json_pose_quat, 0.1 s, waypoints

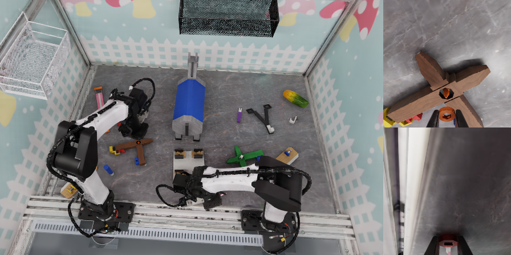R 77 -97 15, 9 -27 -96, 95 31 0, 19. L 290 229 64, 0 2 -100, -26 -97 -2, 16. Camera -145 -12 944, 49 2 -87, 6 -100 1
{"right": {"position": [0.077, -0.097, 0.015], "rotation": [0.118, 0.582, 0.800, -0.085], "gripper": 0.019}, "left": {"position": [0.290, 0.229, 0.064], "rotation": [0.011, -0.992, 0.129, 0.001], "gripper": 0.016}}

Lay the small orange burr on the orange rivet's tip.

{"right": {"position": [0.077, -0.097, 0.016], "rotation": [0.117, 0.584, 0.798, -0.086], "gripper": 0.000}, "left": {"position": [0.291, 0.230, 0.065], "rotation": [0.008, -0.992, 0.128, 0.004], "gripper": 0.000}}
